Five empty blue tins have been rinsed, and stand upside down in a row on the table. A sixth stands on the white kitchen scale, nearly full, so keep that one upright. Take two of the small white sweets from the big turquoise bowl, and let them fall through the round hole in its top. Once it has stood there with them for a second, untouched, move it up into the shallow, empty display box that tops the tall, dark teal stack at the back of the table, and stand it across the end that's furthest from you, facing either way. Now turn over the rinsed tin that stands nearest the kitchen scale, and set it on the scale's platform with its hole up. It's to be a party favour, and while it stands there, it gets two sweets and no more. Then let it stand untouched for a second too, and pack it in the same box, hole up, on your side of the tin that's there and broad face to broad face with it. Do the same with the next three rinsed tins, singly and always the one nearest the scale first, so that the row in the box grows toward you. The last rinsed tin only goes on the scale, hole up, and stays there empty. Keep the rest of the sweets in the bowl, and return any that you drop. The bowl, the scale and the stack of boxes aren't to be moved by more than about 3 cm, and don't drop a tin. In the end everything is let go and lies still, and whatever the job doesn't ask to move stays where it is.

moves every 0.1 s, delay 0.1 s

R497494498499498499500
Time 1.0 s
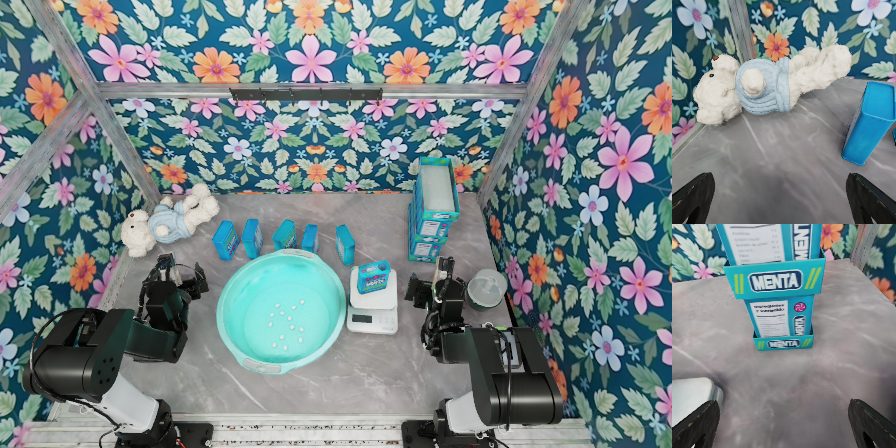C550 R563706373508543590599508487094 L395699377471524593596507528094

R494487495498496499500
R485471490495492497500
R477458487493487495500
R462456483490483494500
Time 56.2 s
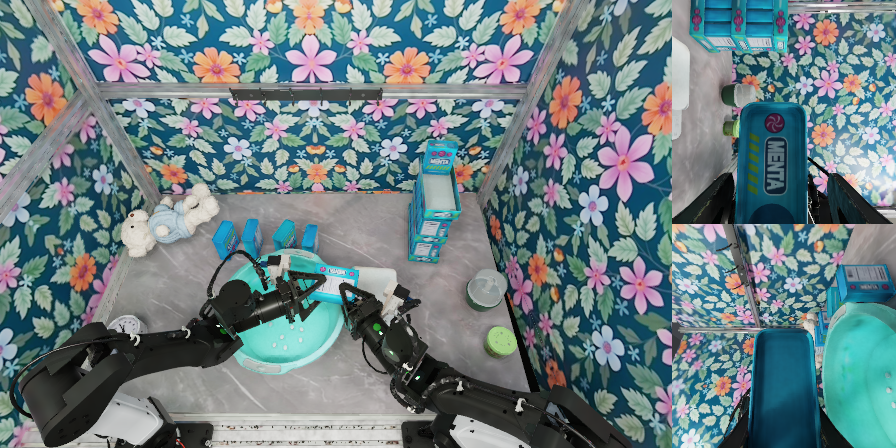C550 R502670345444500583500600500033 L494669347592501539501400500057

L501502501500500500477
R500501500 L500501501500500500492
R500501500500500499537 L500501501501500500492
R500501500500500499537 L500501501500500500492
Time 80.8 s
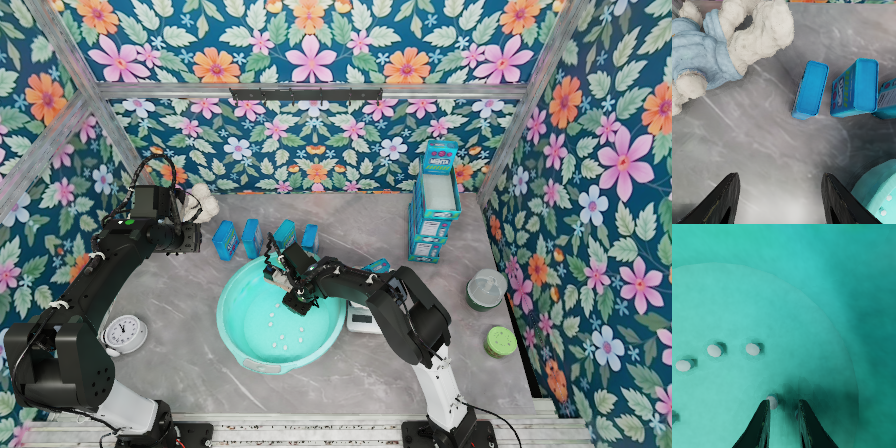C550 R470720362465592519545499589021 L407678386499583556600501501059

R499511492497497498500
R500507494498498498500
R501502498
hold
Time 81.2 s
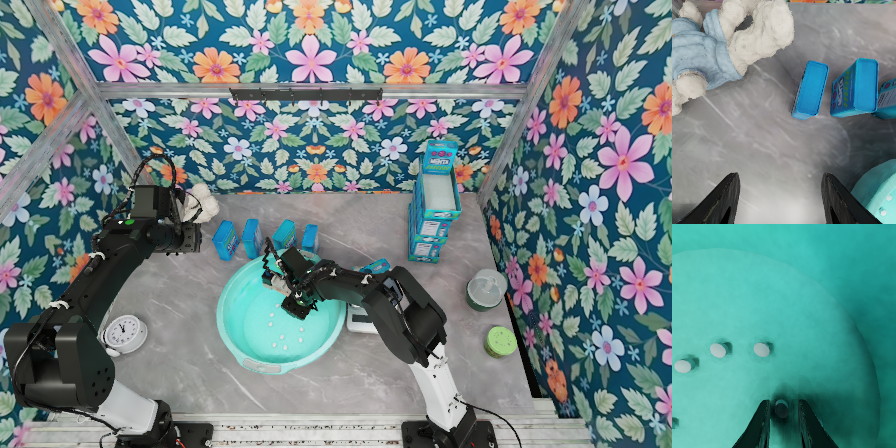C550 R470723360466592516543500590021 L407678386499583556600501501059

hold
hold
hold
hold
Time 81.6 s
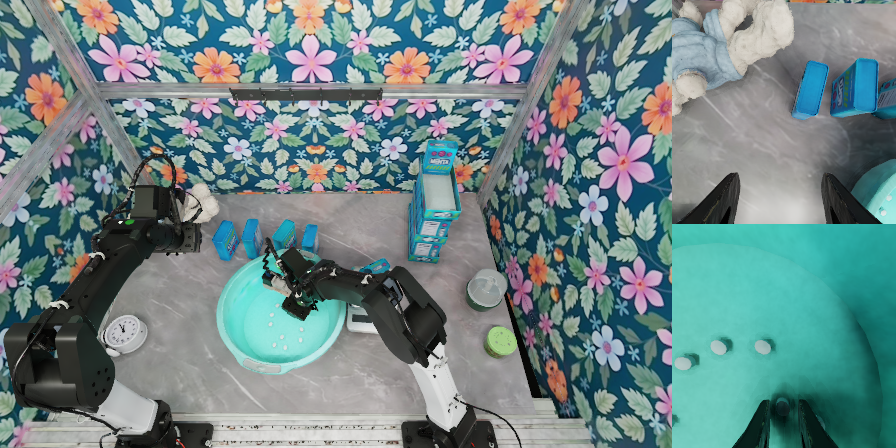C550 R470724359466593516542500591021 L407678386499583556600501501059

R499498501
R499498501
R499498501501500501484
R499499501501500501484
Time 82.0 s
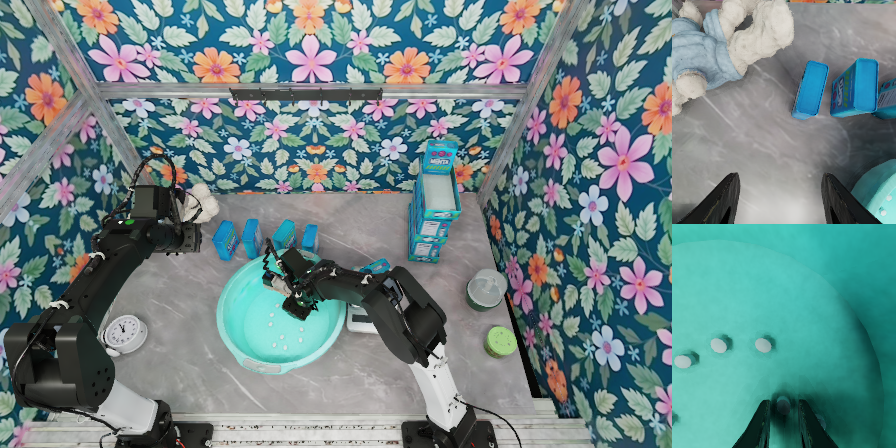C550 R470724359467593515542500591017 L407678386499583556600501501059

R499499501500500501493
R499499501
R499493501501502501500
R500487502502504502500
R504470503503509503500
R508453504505514505500
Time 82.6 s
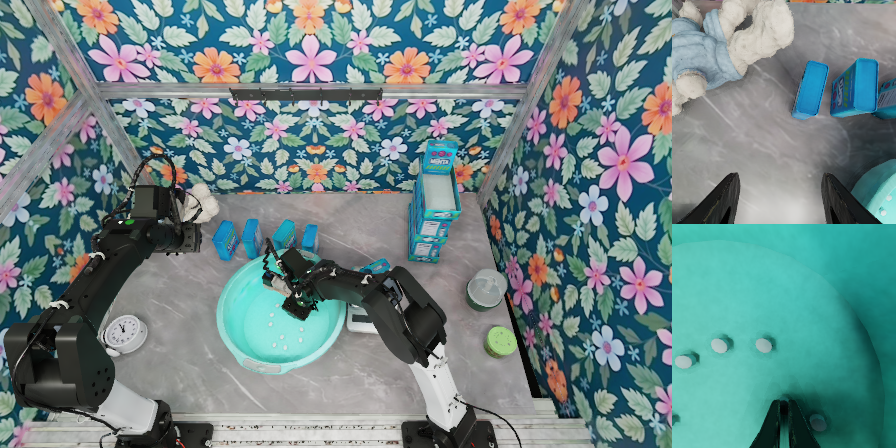C550 R470723359466593515543500590007 L407678386499583556600501501059

R519435506506519506500
R529426508507523506500
R542430510506524506500
R552439510505525504500
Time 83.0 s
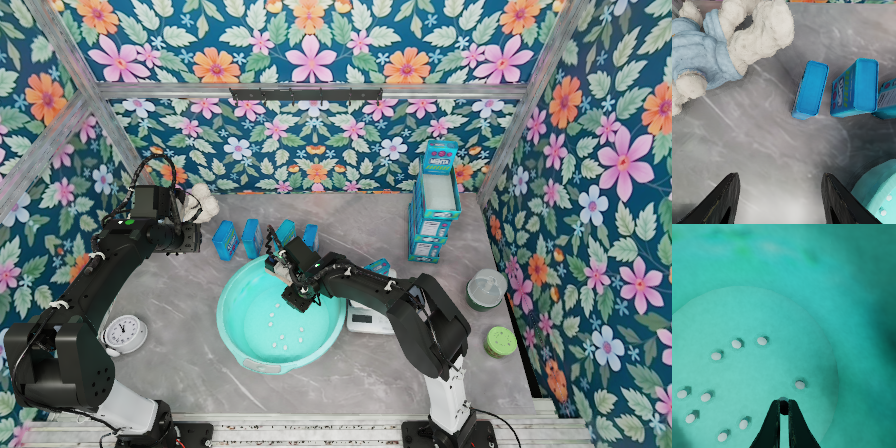C550 R472705360462589526554499584007 L407678386499583556600501501059

R564451513504526503500
R568456513504526503500
R563466510504523503500
R556472509503520503500
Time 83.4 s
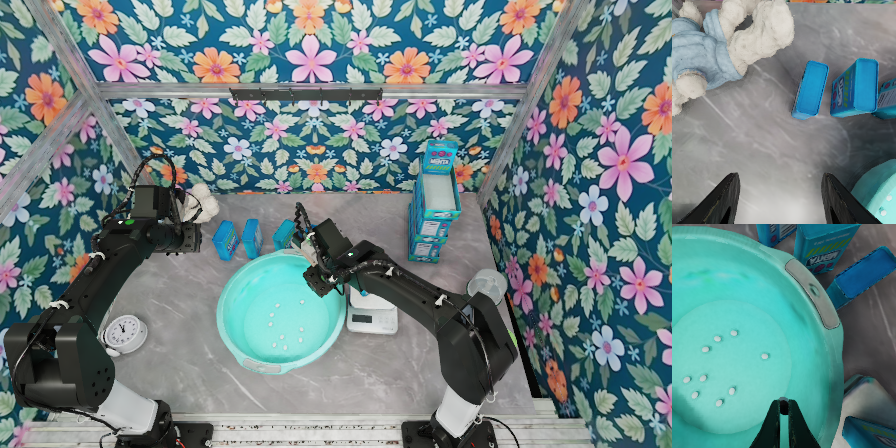C550 R489688364464585539572498570007 L407678386499583556600501501059

R551478508503518503500
R538486506502514501500
R539491505502513502500
R540493505503513502500
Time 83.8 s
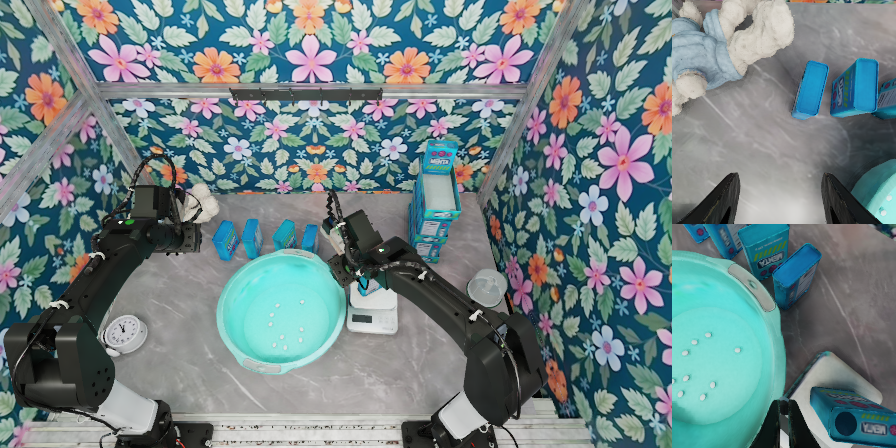C550 R502681367468582547581499558007 L407678386499583556600501501059

R544494506503514503500
R533491507504512503500
R524495507505509503500
R518501507505507503500
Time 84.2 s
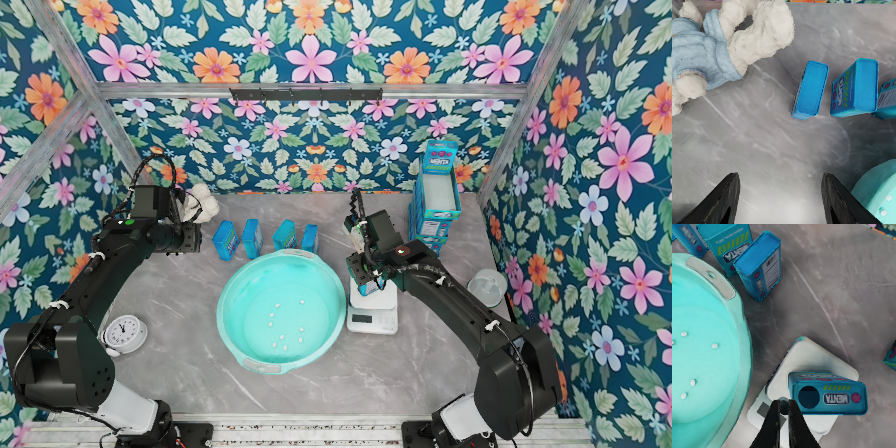C550 R513681368472582550587499549007 L407678386499583556600501501059

R518506506505507503500
R516502507505506503500
R512497508506505504500
R508492508506504504500
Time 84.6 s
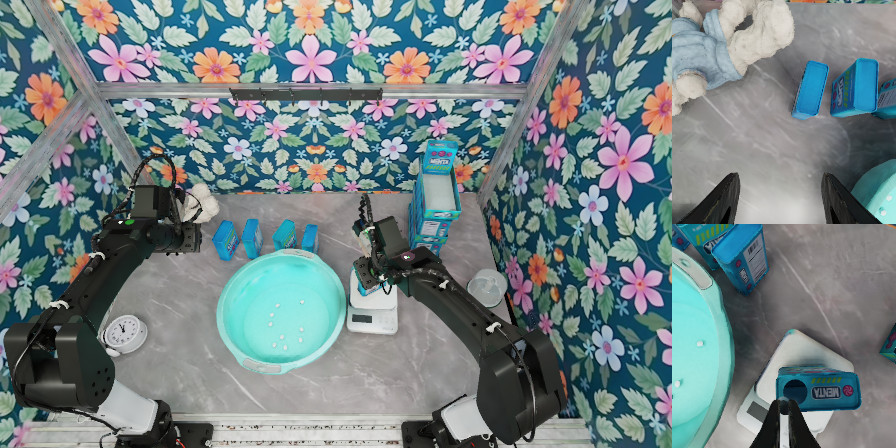C550 R517686368475582551589499545007 L407678386499583556600501501059

R506494506506503503500
R504497505505503503500
R505500504504503502500
R505501504504503502500
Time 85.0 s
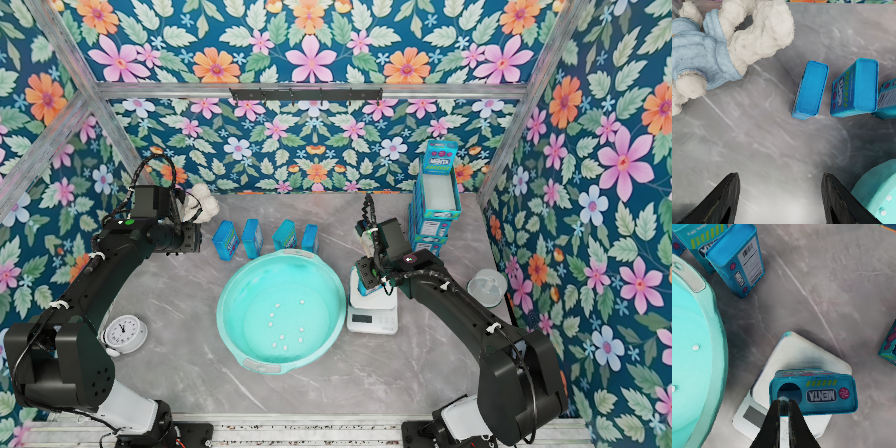C550 R518687369474581552590499544007 L407678386499583556600501501059

R504498504504503502500
R504496504504503502500
R504494505504503502500
R504493505504503502500
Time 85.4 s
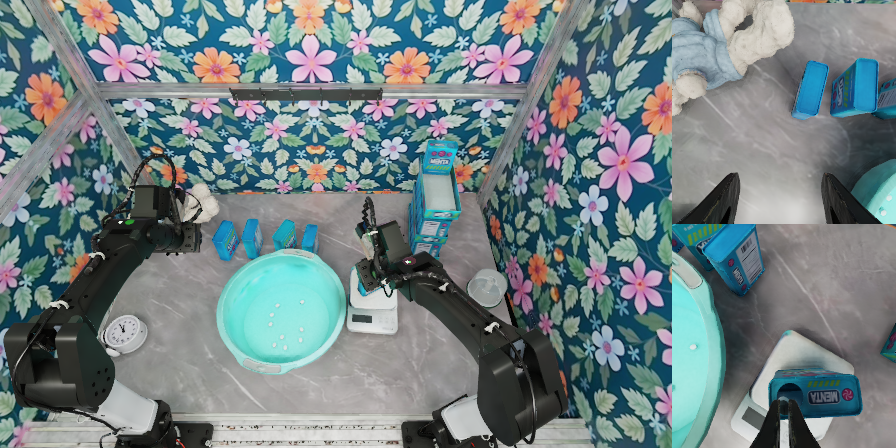C550 R518688369474581553590499544007 L407678386499583556600501501059

R505494504503503502500
R505494503503503502500
R505494503503503502500
R503495502502502501500
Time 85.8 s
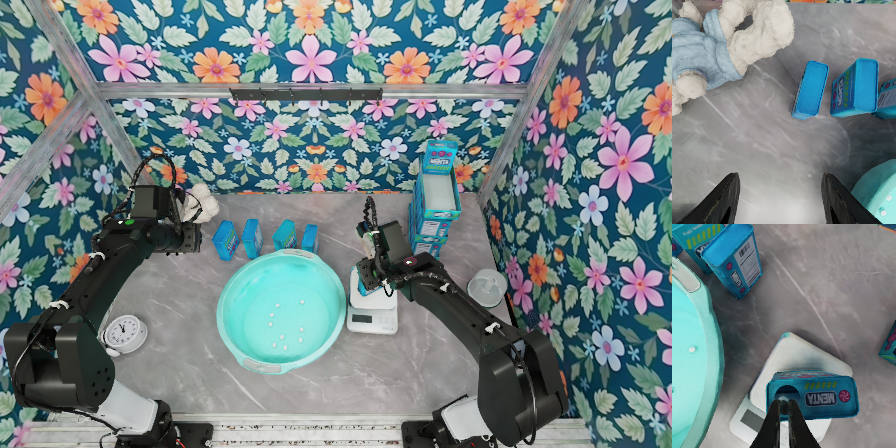C550 R519688369474580554590500544007 L407678386499583556600501501059

R501496502
hold
hold
hold
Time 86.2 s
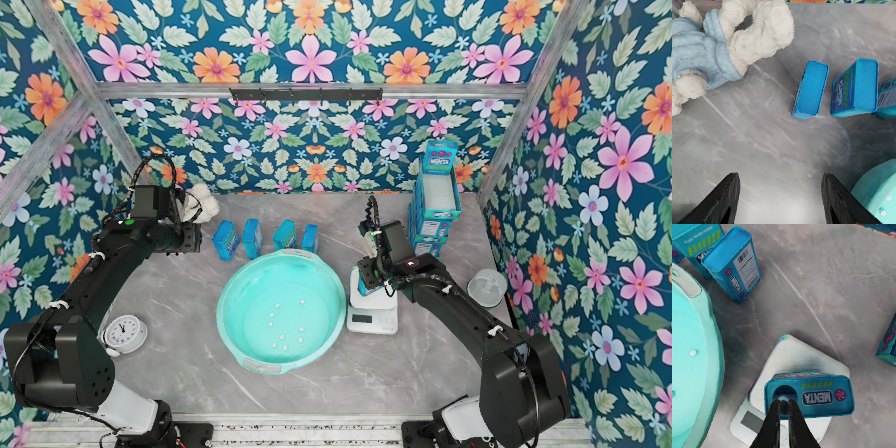C550 R519687370474579555591500543007 L407678386499583556600501501059

R500499501500500500517
R500499500500500500517
R500499500500500500511
hold
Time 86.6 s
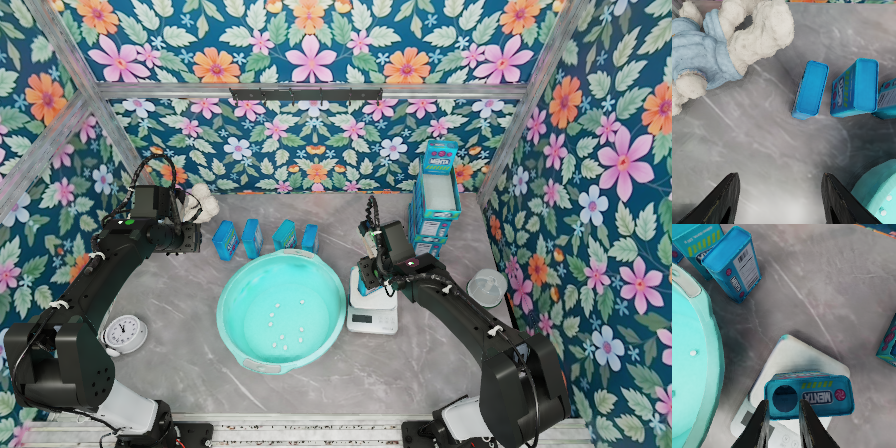C550 R519687370474579555591500542023 L407678386499583556600501501059

R500496500
R500492500
R502488499504500502500
R504484498506499503500
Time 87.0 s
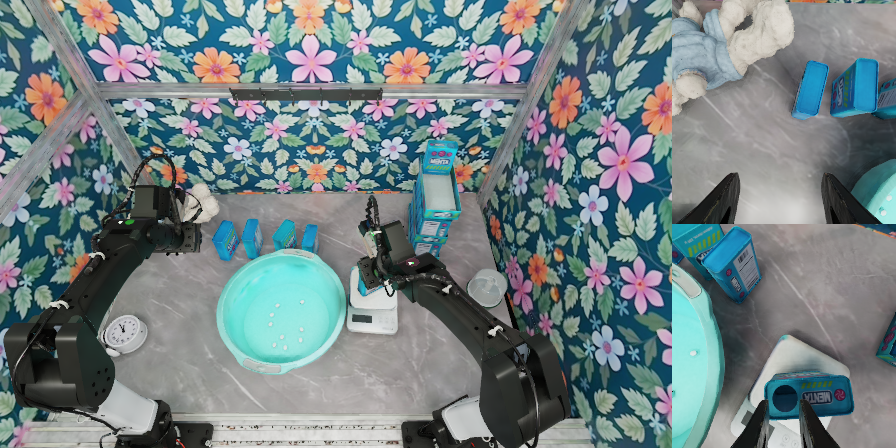C550 R519686370474579556591500542023 L407678386499583556600501501059

R508486496512498506540
R511492494515497507540
R511500493518495509540
R509499496522494510532
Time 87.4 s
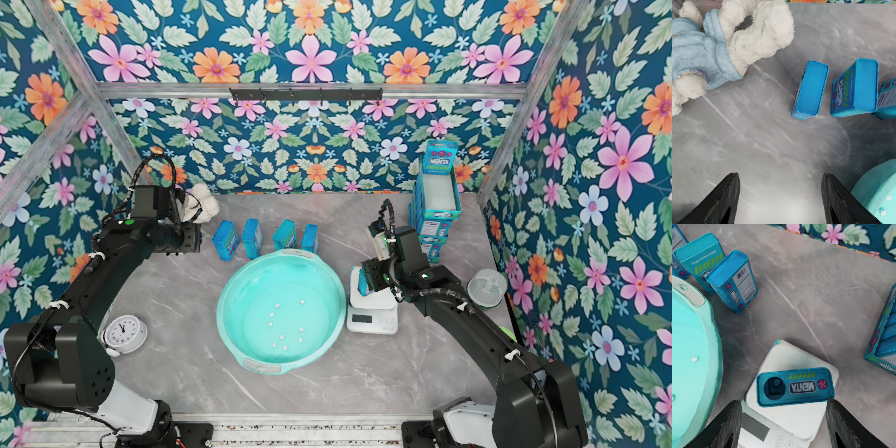C550 R524683368471571564591501541066 L407678386499583556600501501059

R504500501523493510522
R500499504523493509507
R495494507518493507500
R493494508515494505500
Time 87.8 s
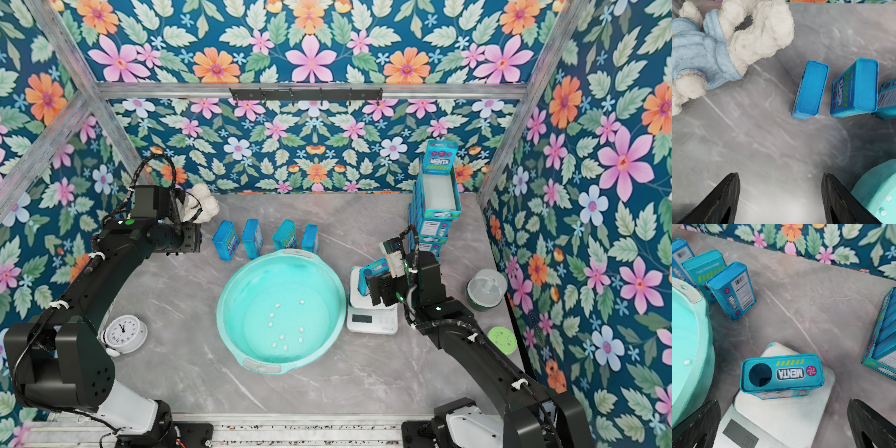C550 R528688365464556575590502543093 L407678386499583556600501501059

R492494509512495503500
R493500507509496502500
R495507505506496501500
R496508503504497500500
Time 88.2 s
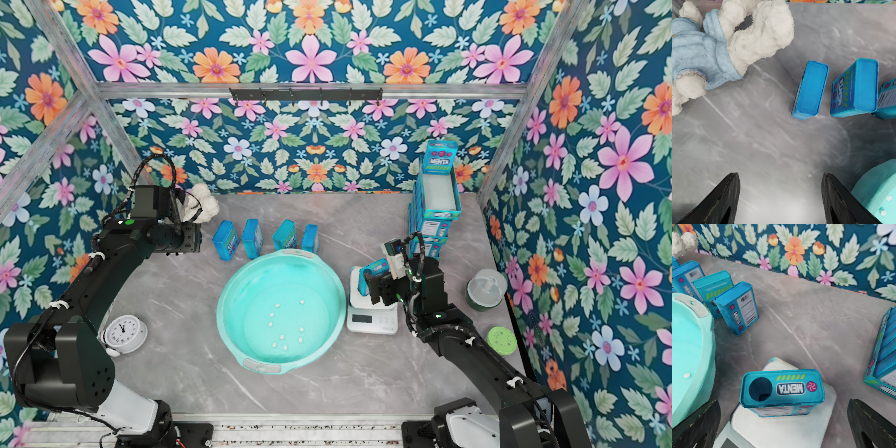C550 R527686368460547579589501545092 L407678386499583556600501501059

R496509502502497500500
R494509502502497500500
R494511502501497499500
R495512500500497499500
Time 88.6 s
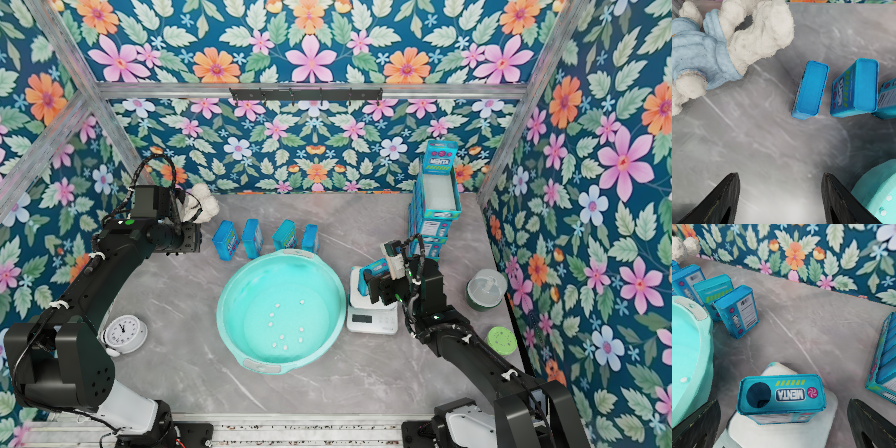C550 R526687369459545580589501545093 L407678386499583556600501501059

R495509499500497499500
R495507498500497499500
R495507497500497499500
R496508497499497499500
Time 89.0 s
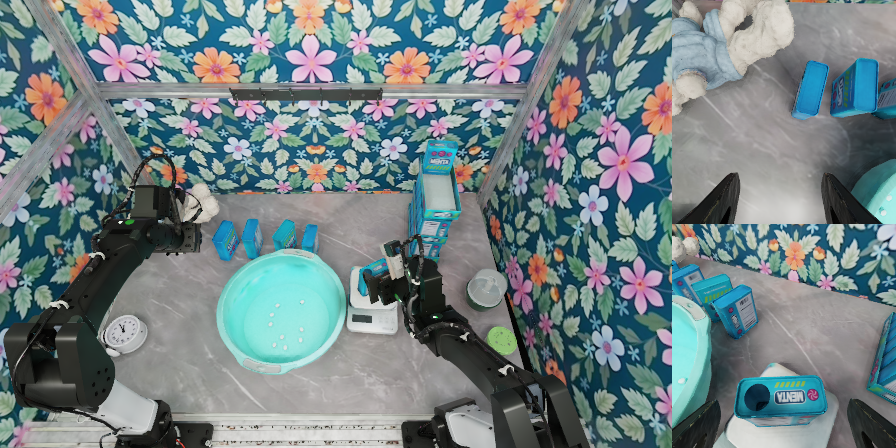C550 R526687369459544580589500545093 L407678386499583556600501501059

R496509497499497499500
R497507498
R497505498
R498501499
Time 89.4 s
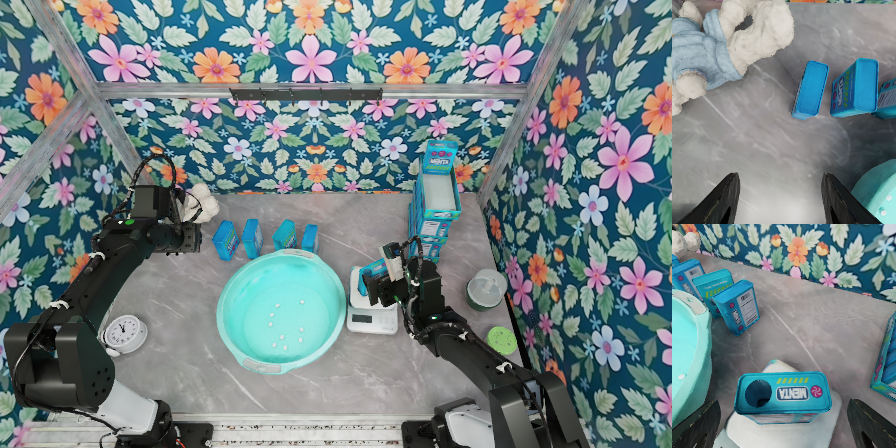C550 R526689369459545579589500546093 L407678386499583556600501501059

hold
hold
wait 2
R499504502
R498507504
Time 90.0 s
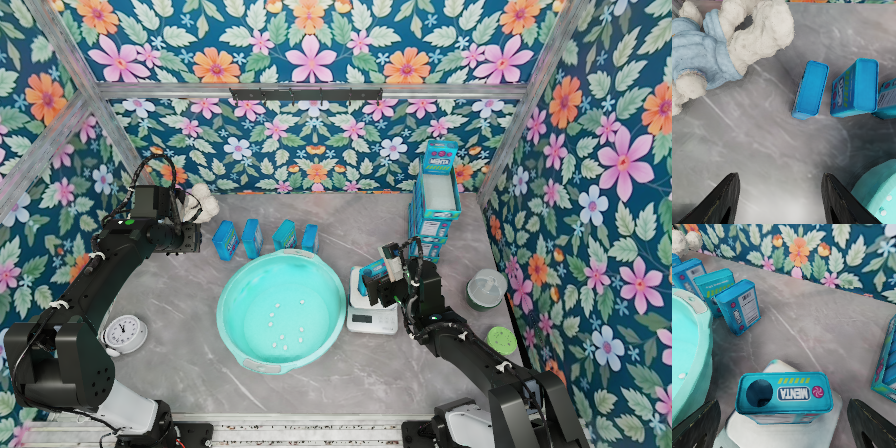C550 R526689369458545579588500547093 L407678386499583556600501501059

R496514508
R494519511
R494519512
R494515512502499501500
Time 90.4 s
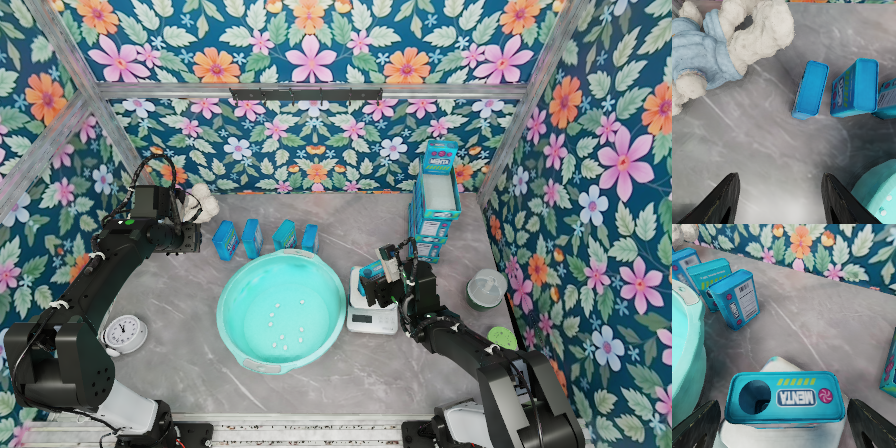C550 R525696371458548577588501548093 L407678386499583556600501501059

R496506510504500501500
R497499508504500501500
R498496505504500501479
R499496504503500501479
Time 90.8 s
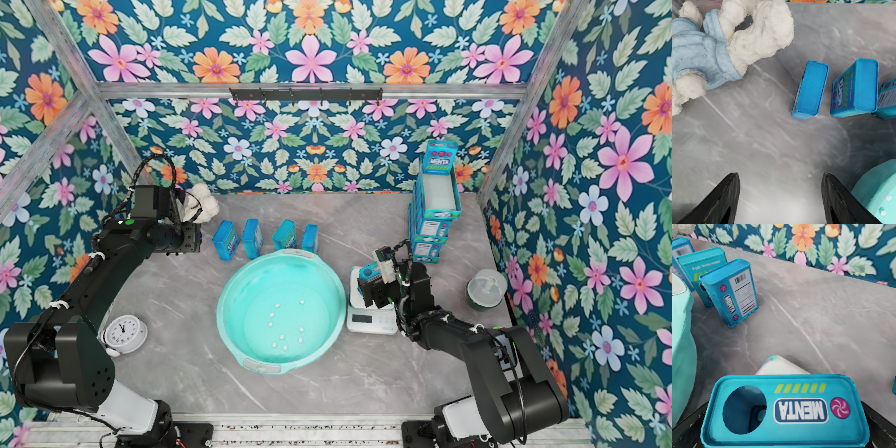C550 R523700373457547577588500548088 L407678386499583556600501501059

R500498502502500500488
R500499501501500500492
R500494502501501500492 L507500502
R500489502500502500493 L514500504500501500500
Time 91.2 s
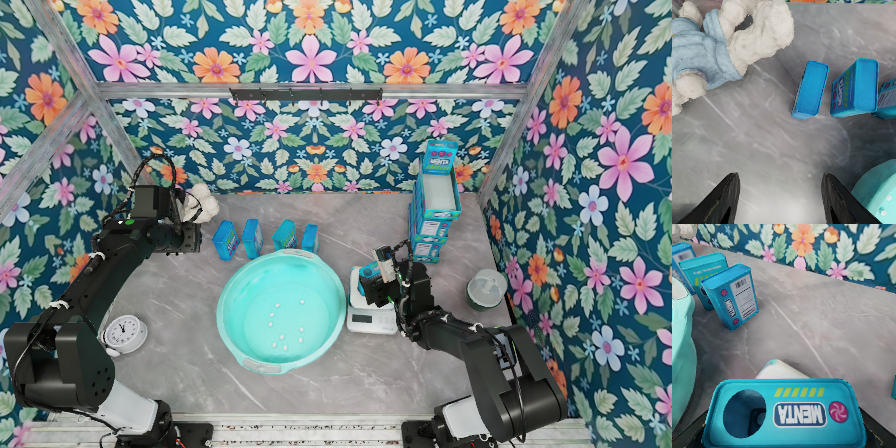C550 R523699373457546578588500548080 L407678386499583556600501501059

R499476505500505500490 L526502508499502500500
R498463509500507500490 L537502511499503500500
R499461511501508501490 L531499511
R501456513501510501490 L530497512501500500500
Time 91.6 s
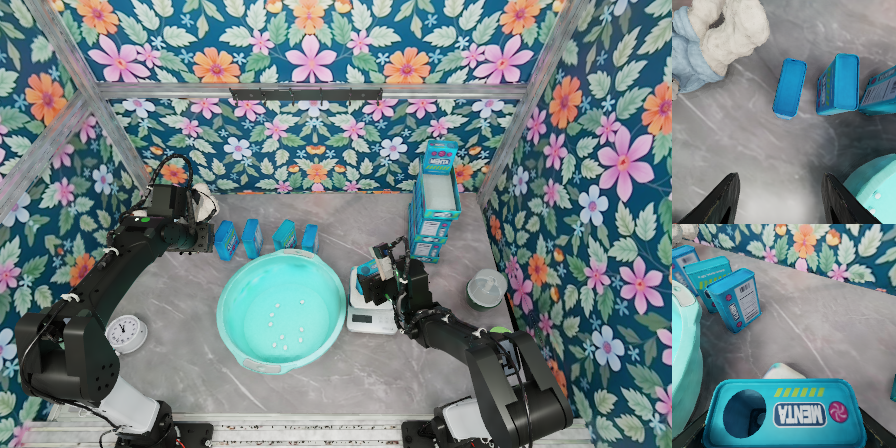C550 R521694374458546578588499548080 L416680387502584555600500495059

R503459512499511501490 L530496513501499500500
R503456513498512501490 L535497515500499500500
R504463510499510501490 L527498511
R506462510499510501490 L528500509500499500500
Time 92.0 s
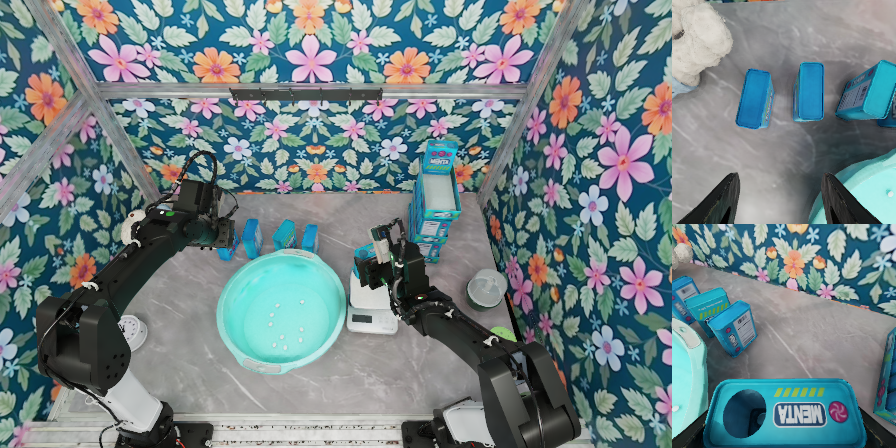C550 R520683378463545581591499542080 L428681391504584554600500492059

R508462511498511500490 L529500510499499501500
R508453515499512501490 L535500513500500501500
R507459512500510501490 L528500511
R511464513499510501490 L528501508499499501500
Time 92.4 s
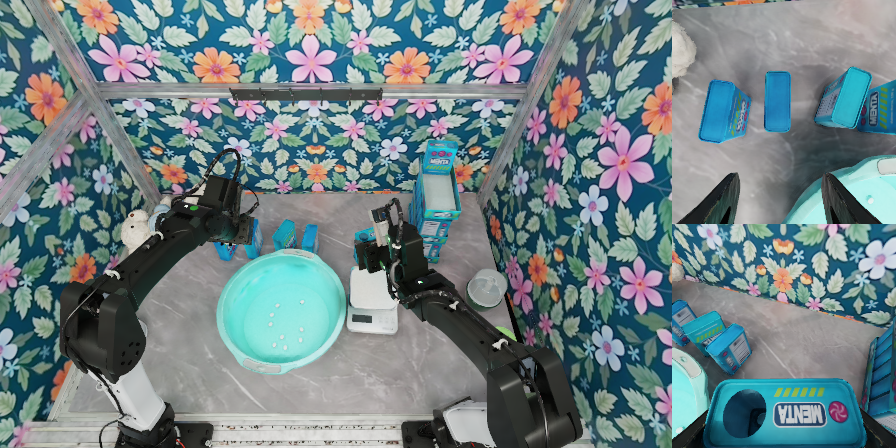C550 R520671383468544584593499536080 L439682394506584553599500489059

R514471515497511500490 L528501510499499501500
R517465520497512500490 L535501514499500501500
R514470516498510500490 L527502509
R521472517498511500490 L528504507
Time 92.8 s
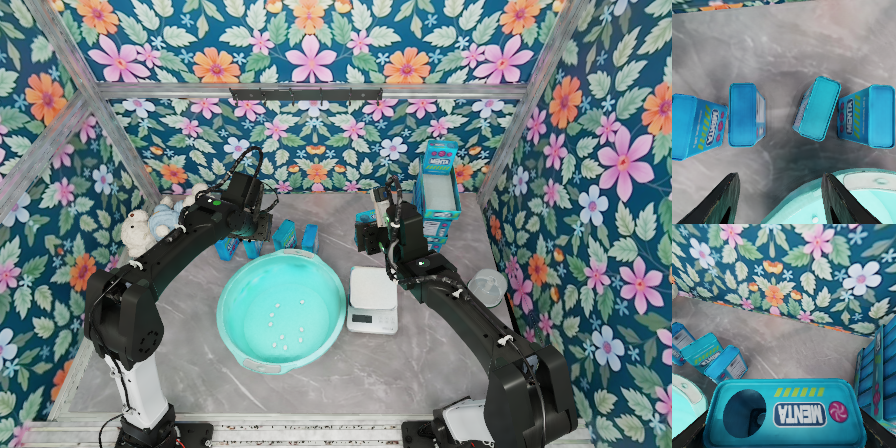C550 R521660388473544586595499530080 L450683398507585552599500487059

R526474519498512500490 L529505508499499501500
R529470525498513500490 L536505512499500501500
R524475519499510501490 L527505509
R527477519499510501490 L527508507498500501500
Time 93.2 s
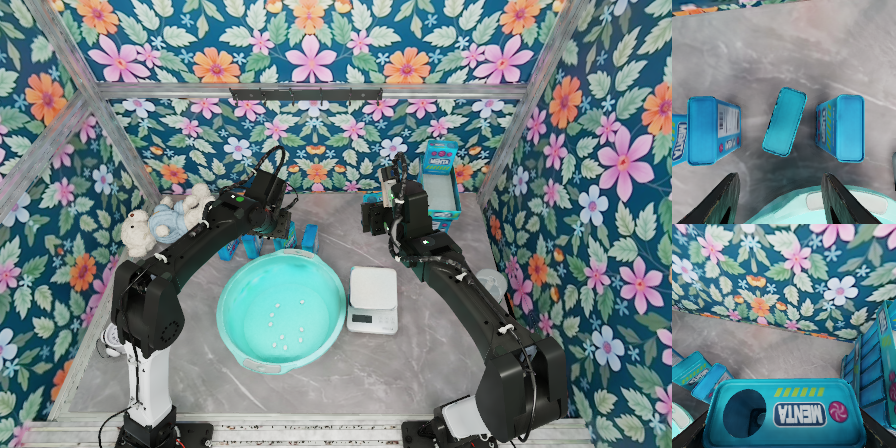C550 R526652394480544587597499523080 L461685401509585552599500484059

R532481520498510500490 L527509507498500502500
R537478526498511500490 L534510511499501501500
R528482518499509501490 L524510507
R529486515500508501490 L520513503
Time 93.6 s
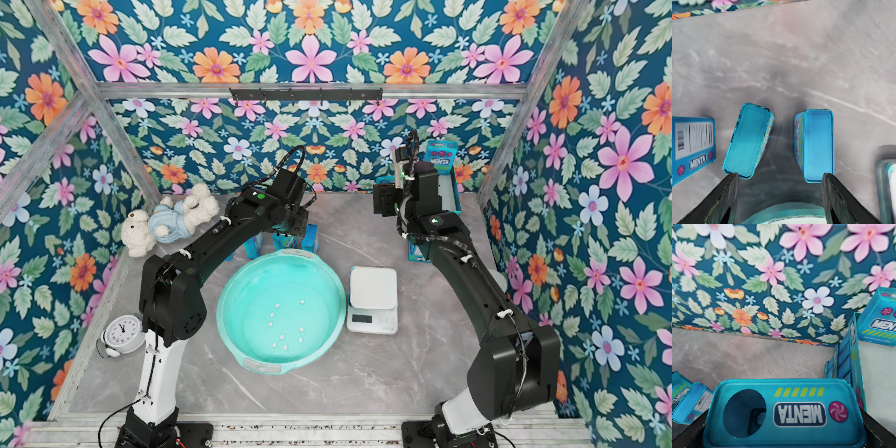C550 R534647402487545589599499515080 L472688404510586551598499481059

R533490516499508501490 L515513503498499502500
R541488522500510501490 L519513507
R533488517500508501490 L512511505
R532491513500507501490 L508512501499499502500
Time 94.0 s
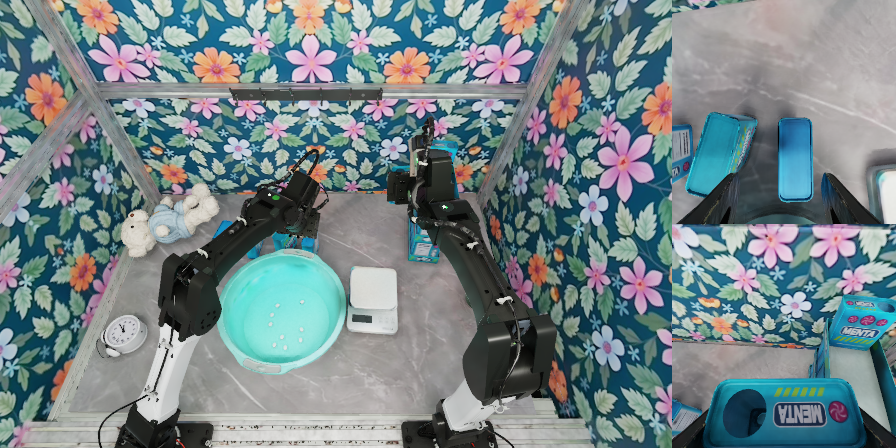C550 R544646408495545589600499506080 L478692406511586549598499480059

R534492511500506501490 L504510500
R541492513501508501490 L502508503
R535492510501507500490 L502508503
R529493507501505500490 L502506503
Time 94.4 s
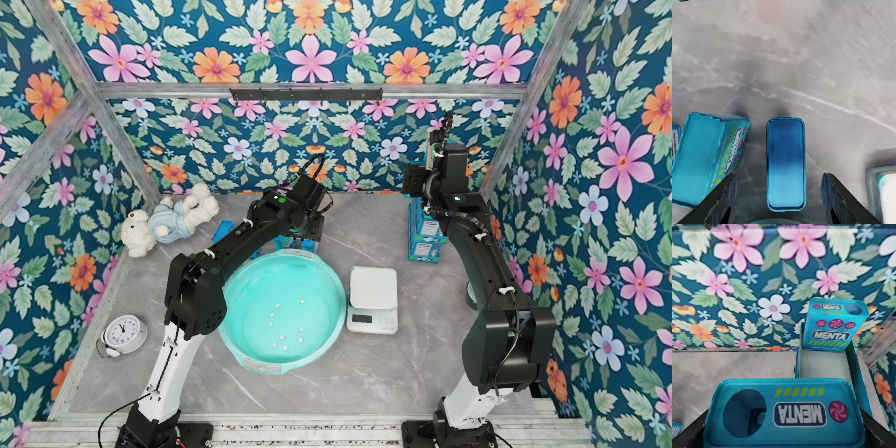C550 R554646412501546589600500499080 L480695405510587548598499480059

R524491504501504500490 L502502503
R524491503502504500490 L502501503
R523491503502504500490 L501501503
R519491503502503500490 L501501504
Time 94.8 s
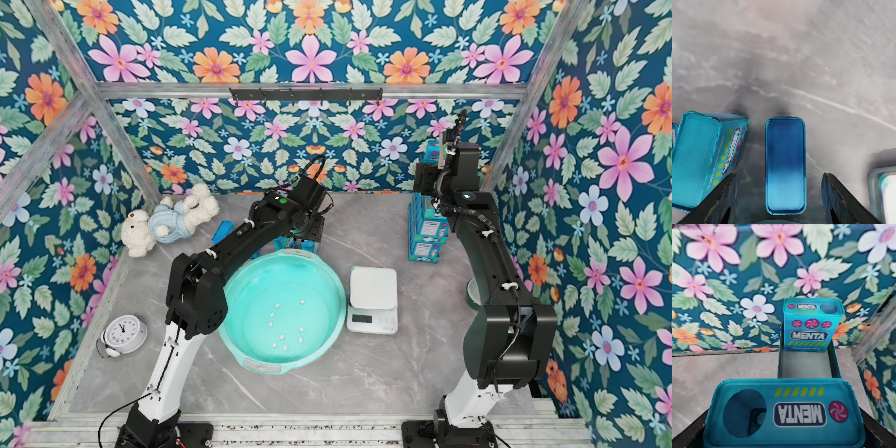C550 R561647413504547588600500495080 L480696405510587548598500480059

R516492503502503500490 L501500503
R515491503502503500490 L501500503
R515490502502503500490 L501498502
R515490502502503500490 L501498501
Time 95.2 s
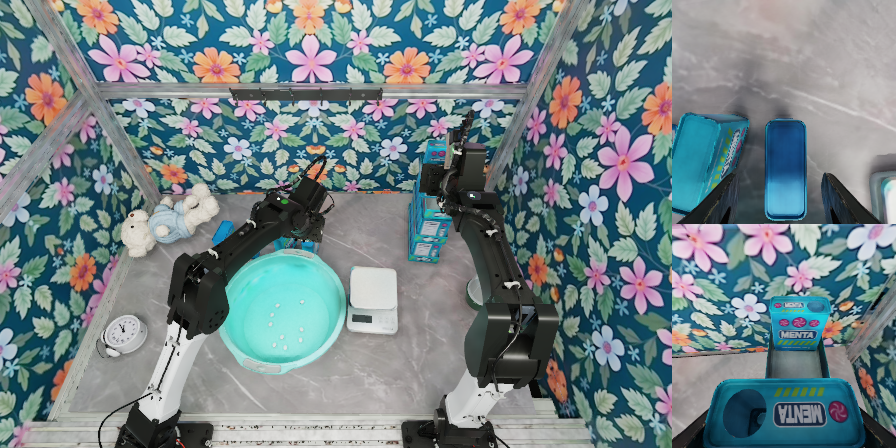C550 R565647413506547588600500493080 L480697406509587548598501481059

R515489501503503499490
R513489501503502499490
R510489501503502499490
R508489502503502500490
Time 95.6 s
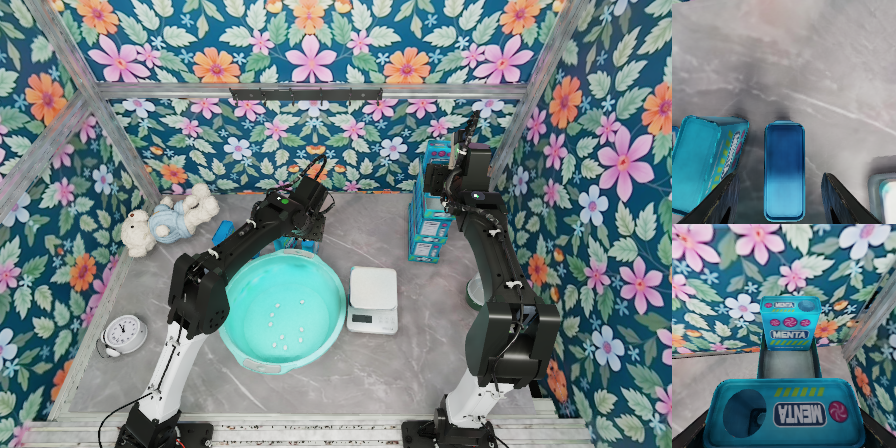C550 R567647413507547588600500492080 L480696406509587549598501481059

R506489502
R506489502
R506489502
R506490502
R505490502
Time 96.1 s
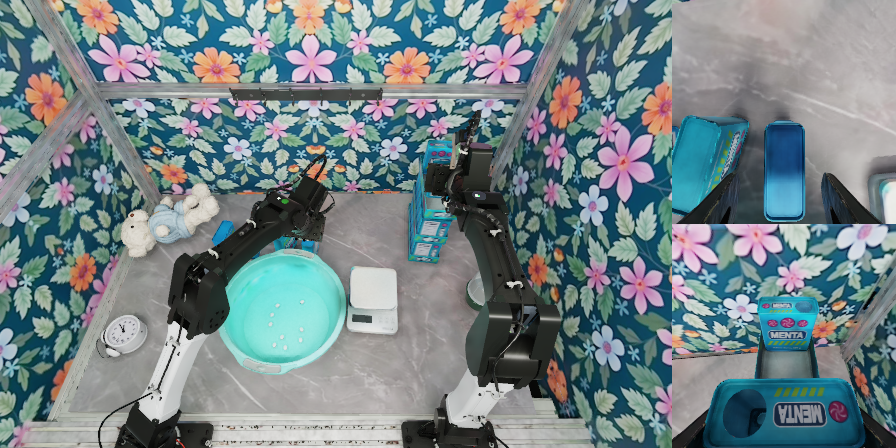C550 R568647413507547588600500492080 L480696406509587549598501481059

R503493501
R501496501
hold
hold
